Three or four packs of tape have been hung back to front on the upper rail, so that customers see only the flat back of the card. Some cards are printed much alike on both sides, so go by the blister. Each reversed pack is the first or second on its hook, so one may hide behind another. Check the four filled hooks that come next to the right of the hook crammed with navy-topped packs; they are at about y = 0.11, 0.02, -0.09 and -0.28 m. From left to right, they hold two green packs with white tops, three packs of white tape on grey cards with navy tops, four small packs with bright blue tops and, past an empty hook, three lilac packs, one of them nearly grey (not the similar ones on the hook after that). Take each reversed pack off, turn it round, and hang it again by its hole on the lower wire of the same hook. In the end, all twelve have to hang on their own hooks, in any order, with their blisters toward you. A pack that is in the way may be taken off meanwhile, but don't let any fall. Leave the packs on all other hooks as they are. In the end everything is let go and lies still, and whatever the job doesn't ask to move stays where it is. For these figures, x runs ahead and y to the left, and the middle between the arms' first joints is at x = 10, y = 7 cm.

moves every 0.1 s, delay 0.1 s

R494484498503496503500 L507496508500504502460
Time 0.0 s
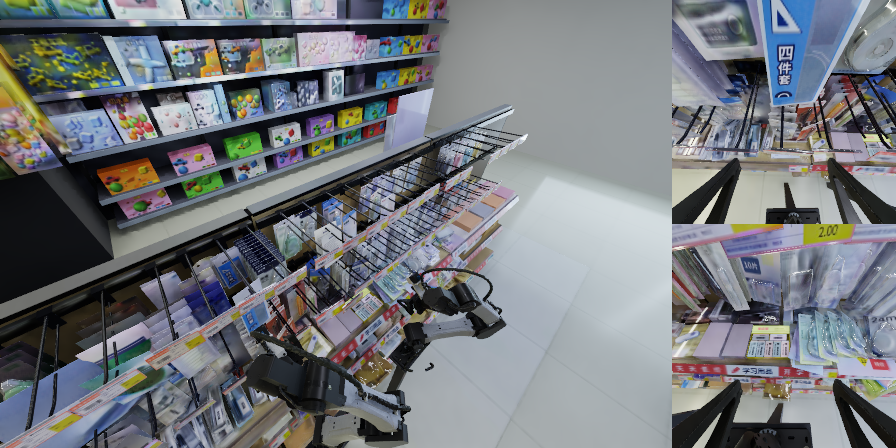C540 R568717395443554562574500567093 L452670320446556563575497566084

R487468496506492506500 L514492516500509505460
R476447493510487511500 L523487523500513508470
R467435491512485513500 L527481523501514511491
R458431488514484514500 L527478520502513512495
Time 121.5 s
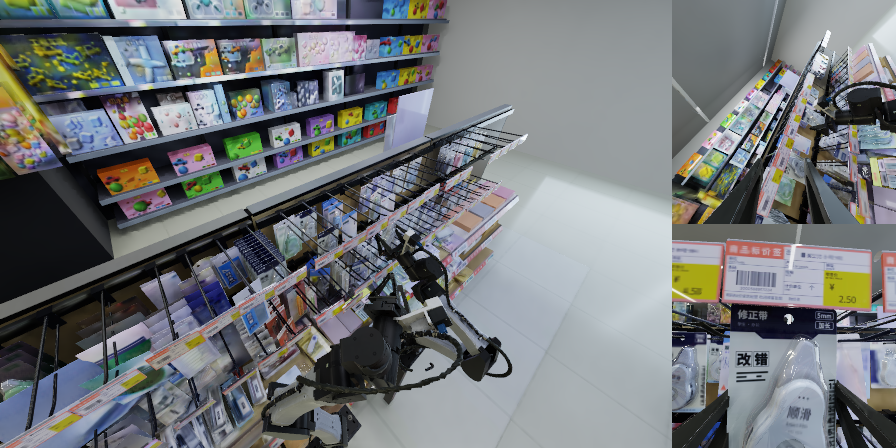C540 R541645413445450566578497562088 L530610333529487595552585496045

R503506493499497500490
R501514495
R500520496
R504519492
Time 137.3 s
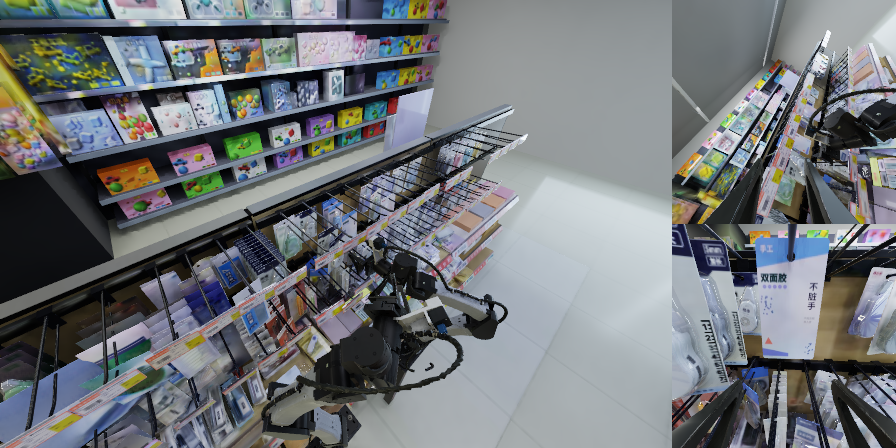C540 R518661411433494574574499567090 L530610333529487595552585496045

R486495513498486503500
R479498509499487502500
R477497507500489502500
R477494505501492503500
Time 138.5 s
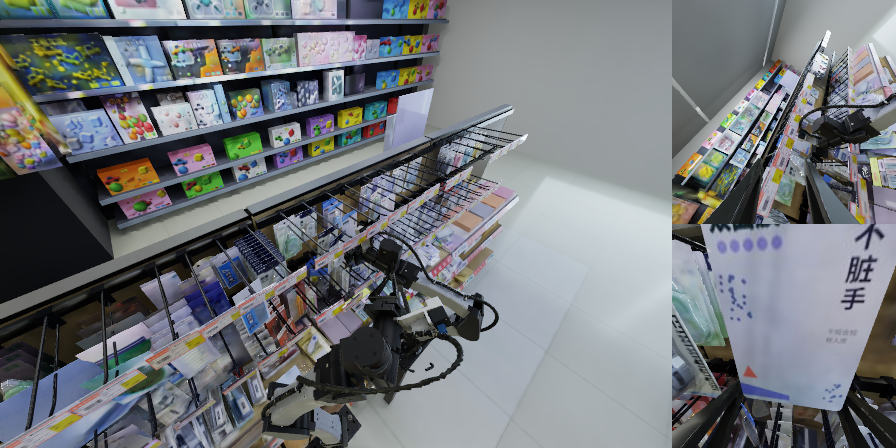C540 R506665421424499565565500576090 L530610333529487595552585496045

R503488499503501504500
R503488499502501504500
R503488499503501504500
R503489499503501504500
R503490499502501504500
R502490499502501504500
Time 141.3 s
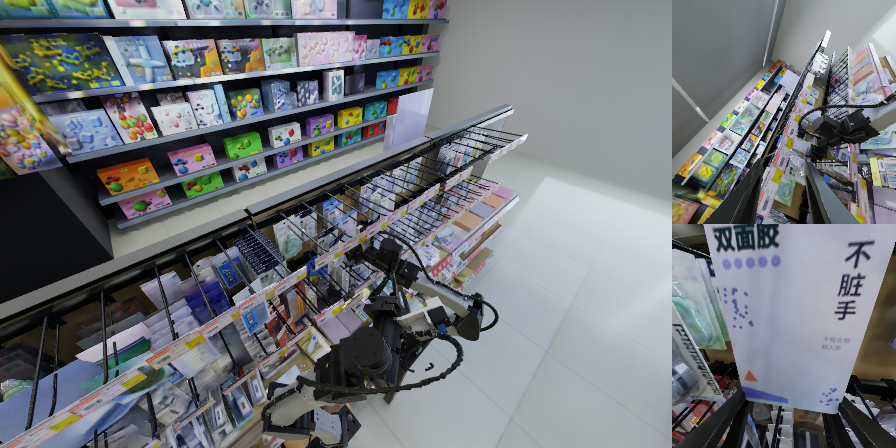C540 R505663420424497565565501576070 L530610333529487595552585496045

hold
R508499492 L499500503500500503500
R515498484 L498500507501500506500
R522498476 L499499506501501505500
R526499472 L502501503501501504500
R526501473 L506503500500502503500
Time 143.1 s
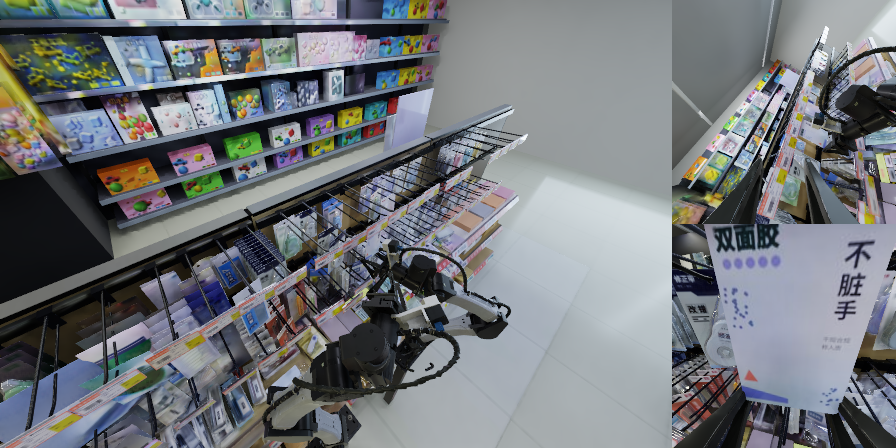C540 R525659397422494563563504578070 L529610335529488595547588497045

R506533501501504497490 L503500500
R507532497501503498490 L503500500
R511523493502503500490 L502500501
R512500492510505502490 L502500501
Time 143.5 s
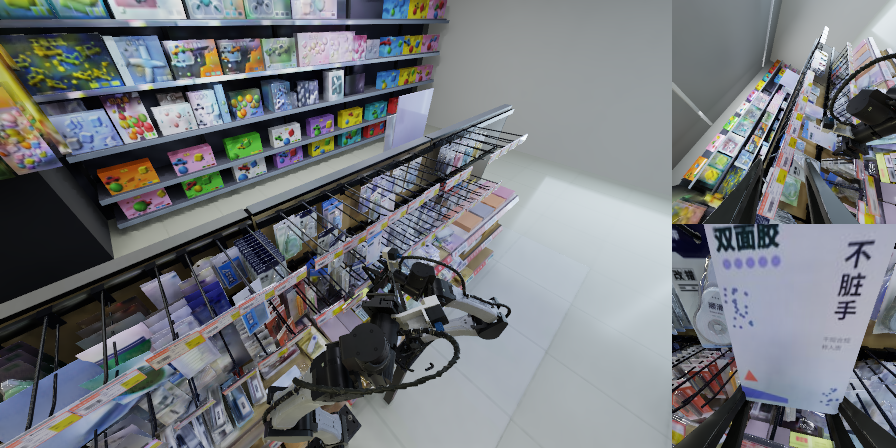C540 R526669395422497562562501578070 L529610335529488595547588497045

R512482494518507501490 L502500501
R512467496525511501490 L503500500
R513460496530513500490 L503500500
R514457495533514500490 L503500500
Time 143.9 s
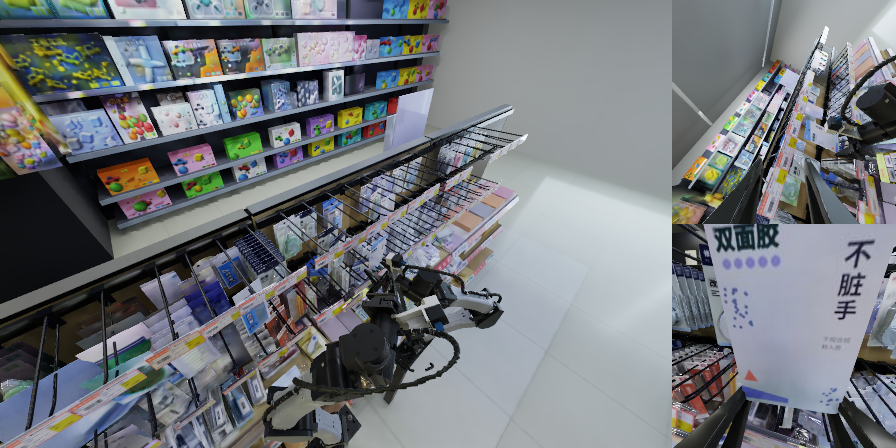C540 R527662391422484561563488577070 L529610335529488595547588497045

R515455496534516500490 L502500501
R515455495534516500490 L502500501
R513455492535515499490 L502500501
R511457489535514498490 L503500500
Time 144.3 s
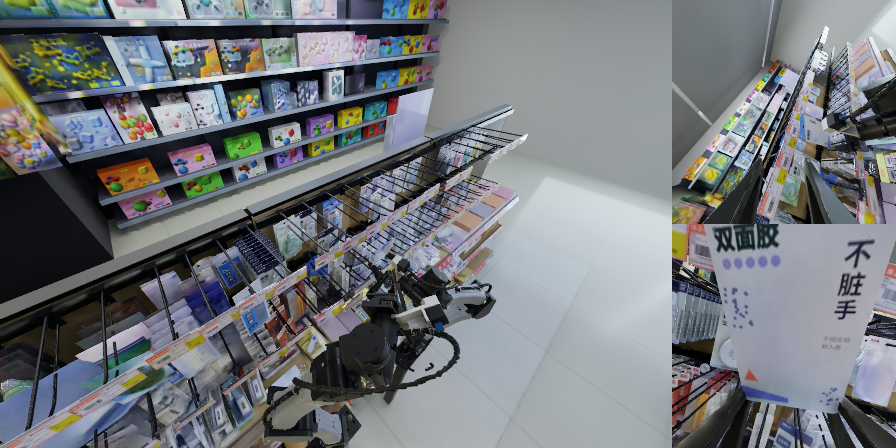C540 R530648388430463561571467562070 L529610335529488595547588497045

R510457487536512498490 L503500500
R509456484537510498490 L503500500
R509454482537509498490 L502500501
R510452481537509499490 L502500501
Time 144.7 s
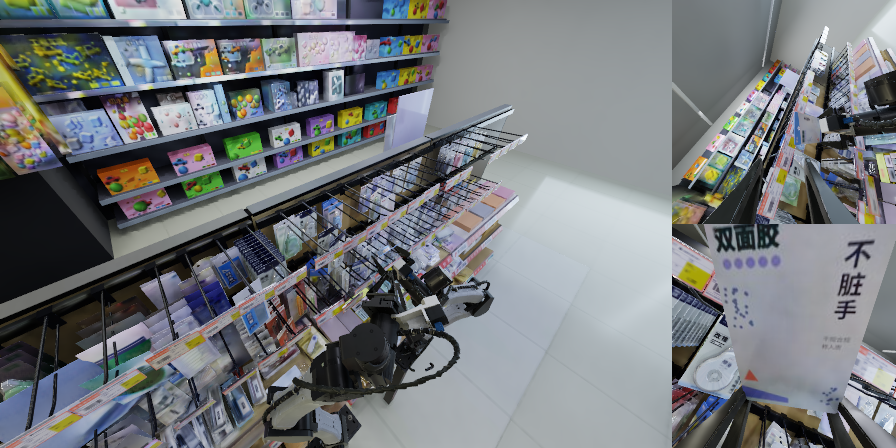C540 R533634385436443552577448537070 L529610335529488595547588497045

R508453479537508498490 L502500501
R505456478538508497490 L503500500
R502458476538508496490 L503500500
R498462474538507494490 L503500500
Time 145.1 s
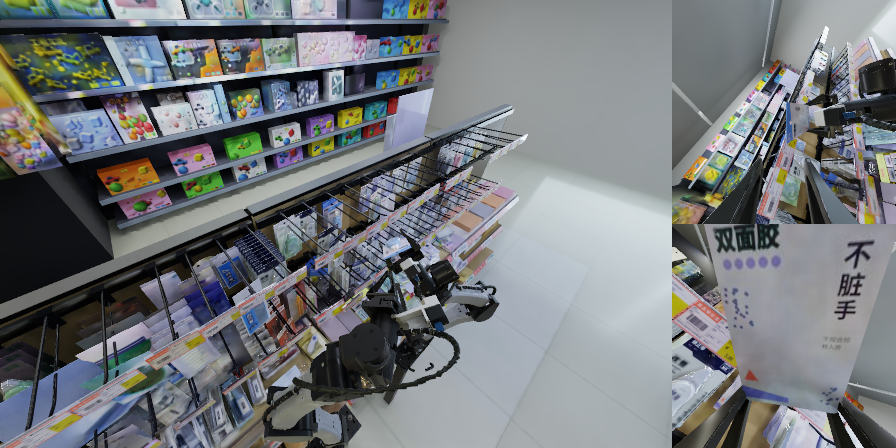C540 R538620382442428539581442513070 L529610335529488595547588497045

R495464473538506493490 L502500501
R493466473537506492490 L502500501
R492468473537505492490 L502500501
R490478475530502492490 L503500500
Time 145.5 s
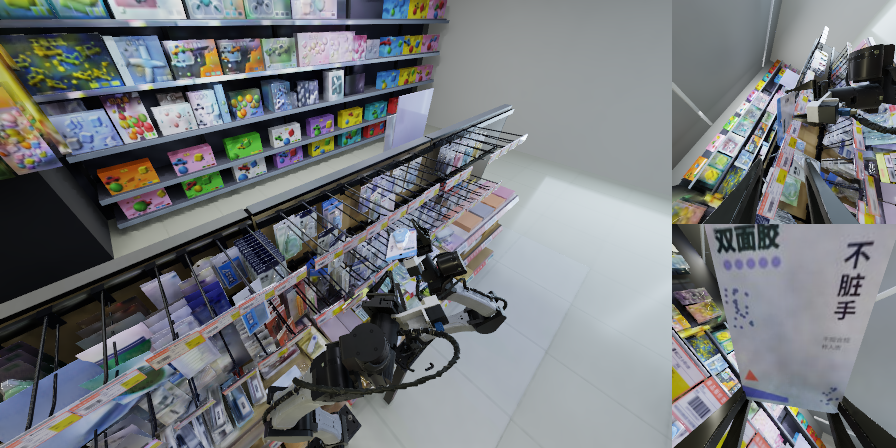C540 R541605376445419517580442483070 L529610335529488595547588497045

R489487480524501492490 L503500500
R488499486514499492490 L503500500
R489504492508499494490 L502500501
R490507497503499495490 L502500501
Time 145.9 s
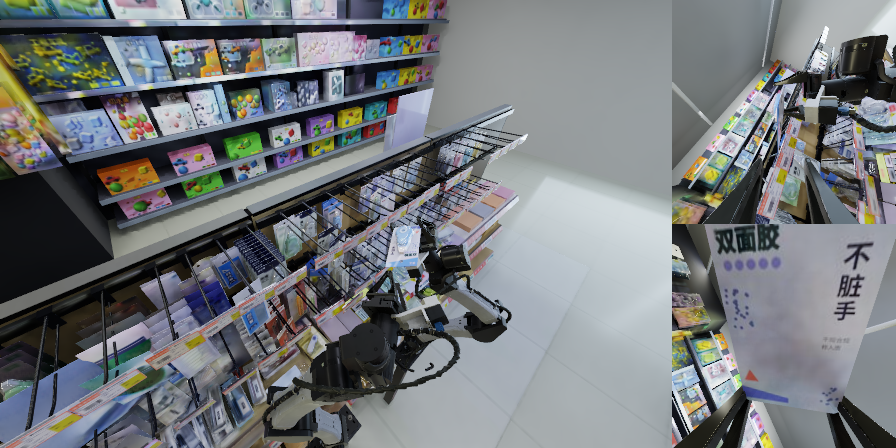C540 R541600370442419501578444470070 L529610335529488595547588497045

R491506501501501496490 L502500501
R492506503500502496490 L503500500
R492506504499502497490 L502500500
R493505504499502497490 L502500500
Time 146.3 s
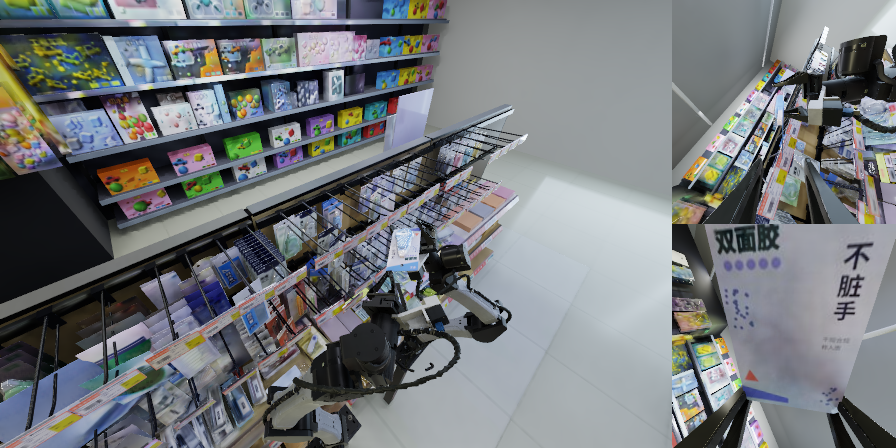C540 R540600370441419499577444471070 L529610335529488595547588497045

R493505505499502497490
R493505505499502497490
R493505505499502497490
R493505505498502498490
R493505505498502498490
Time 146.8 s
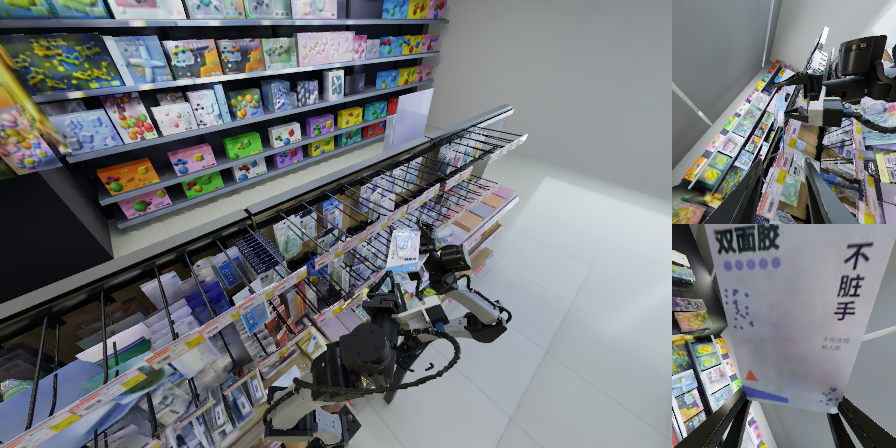C540 R540600370441419499577444470070 L529610335529488595547588497045

R493505505498502498490
R493505506498502498490
R494505506498502498490
R494505506498502498490
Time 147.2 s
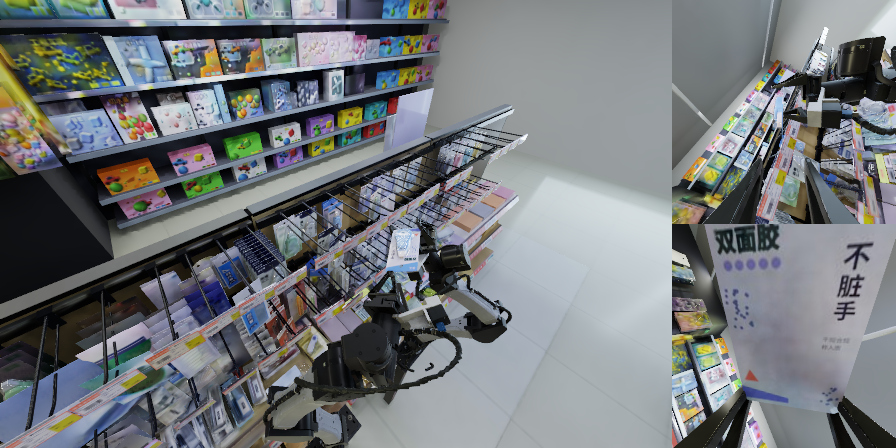C540 R540600370441419499577444470070 L530611335530488595547588496045

R493505505498502498490
R493505505498502498490
R496503503499501499505 L506496508501500502495
R500501501500500500500 L513493515501499504495
L515494518501499504495
L519501516500502505500
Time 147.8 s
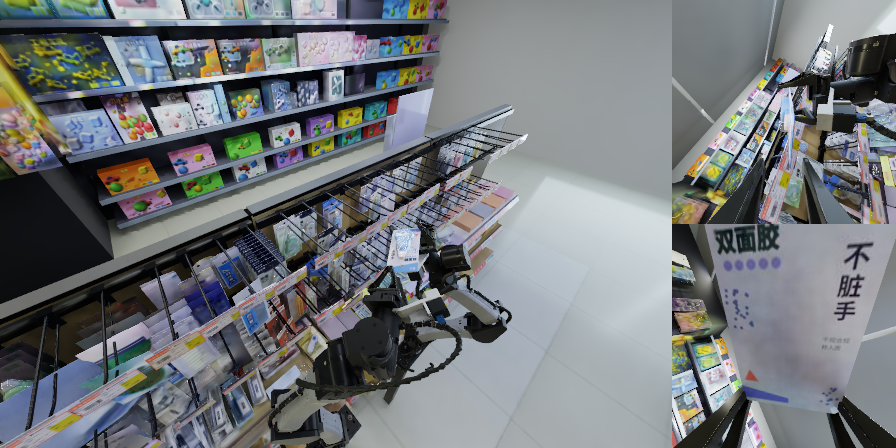C540 R540600369441419498577444470070 L531607338526486595548588499040

R499501502 L514506509499503505500
R498501503 L508504504499503503500
R498501503
R498501503 L495499499
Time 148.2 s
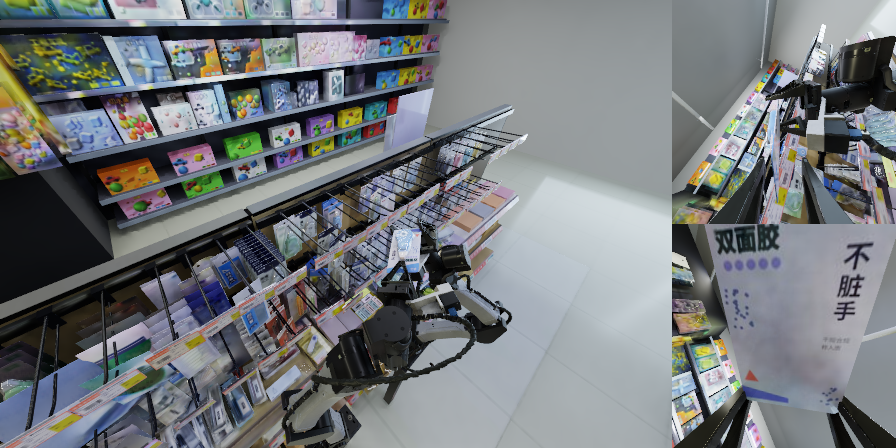C540 R540600369441419497577444470070 L536609341530489595543590497039

R498502503 L497500500
R498502503 L497501500
R498502503 L497501501
R498502503 L497501501
R498502503 L497501501
R498502503 L496501500
R498502503 L496501500
R498502503 L496501501
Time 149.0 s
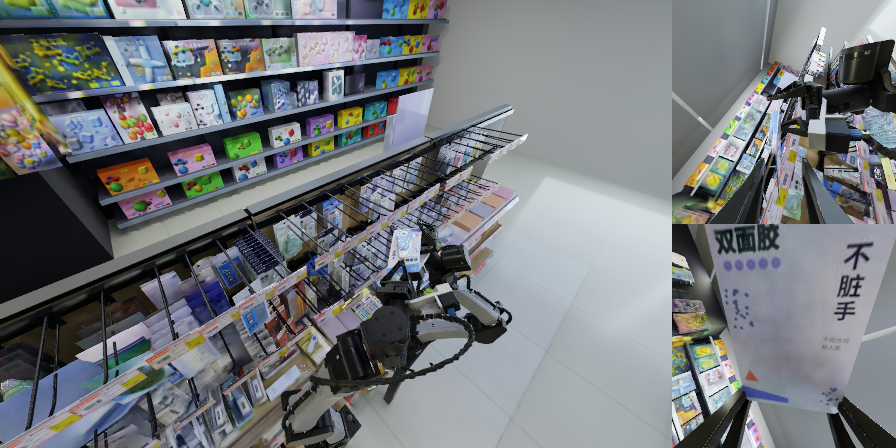C540 R540600369441419498577444470070 L536609341531489595543590497039

R498502502 L497501501
R498502502 L497501501
R499501501 L498500500500499500495
R500500500 L500500500500500500495
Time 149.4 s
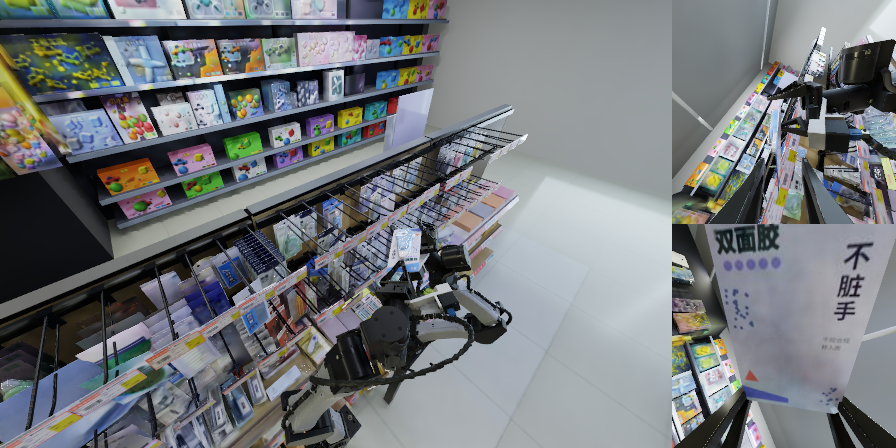C540 R540600369441419498577444470070 L536609341531489595544590497037

L500500500500500500490
L500500500500500500490
L499500500500500500490
L499500500500500500490
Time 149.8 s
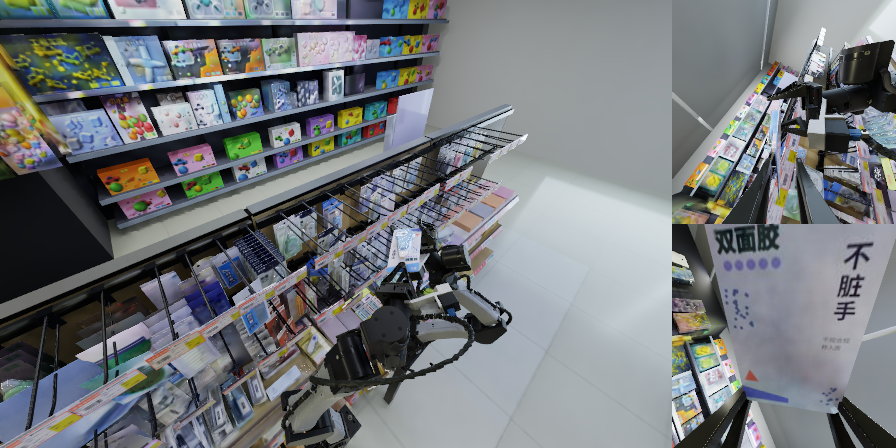C540 R540600369441419498577444470070 L536609341531489594544590496024

L499500500500499500490
L499500500500499500490
R500500502 L499500500500499500492
L498500501500499500494
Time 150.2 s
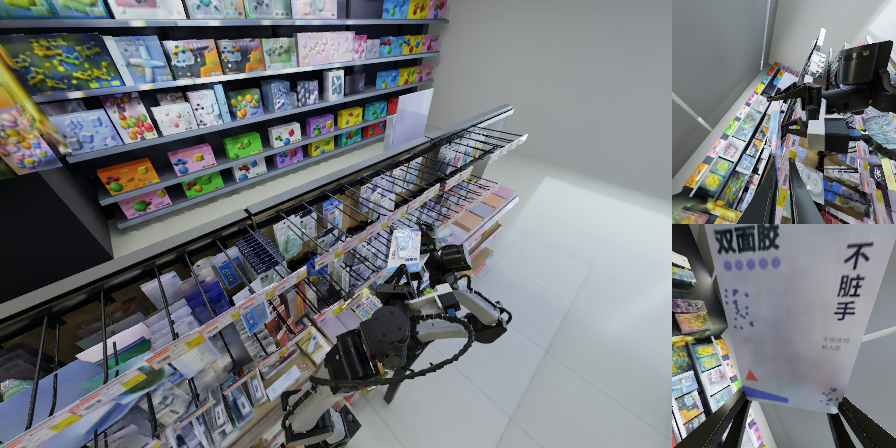C540 R540600369440420498577444470070 L536608341531488594544590497009

R501500502 L499501501500499501495
R501500502 L500503501500499501495
R502499502 L502504501
R502499502 L502504501
